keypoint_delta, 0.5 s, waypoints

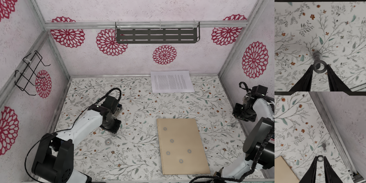R 548 778 461, 13 95 28, 88 1 -47, 18. L -133 799 405, 12 97 21, 92 -2 -39, 36. Camera 882, -1 77 64, 100 1 0

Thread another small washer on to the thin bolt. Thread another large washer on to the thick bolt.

R518521508501505479488505482 L496496501487502508499499500
